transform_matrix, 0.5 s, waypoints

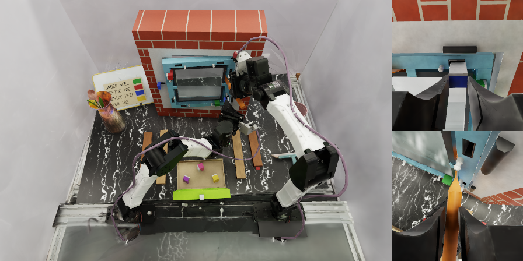R 420 -132 289, 73 38 -57, 44 -90 -4, 19. L 433 -118 170, 93 -36 0, 0 0 -100, 24. Camera -179 -1 964, 52 3 -85, -1 -100 -4
right matrix: 0.528 0.440 0.726 0.420 0.222 -0.897 0.381 -0.132 0.819 -0.040 -0.572 0.289; gripper: 0.019
left matrix: -0.357 -0.001 0.934 0.433 -0.934 -0.002 -0.357 -0.118 0.002 -1.000 0.000 0.170; gripper: 0.024

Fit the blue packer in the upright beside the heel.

right matrix: 0.538 0.404 0.740 0.422 0.196 -0.913 0.357 -0.136 0.820 -0.047 -0.571 0.290; gripper: 0.000
left matrix: -0.362 0.004 0.932 0.439 -0.932 0.002 -0.362 -0.117 -0.003 -1.000 0.003 0.172; gripper: 0.000
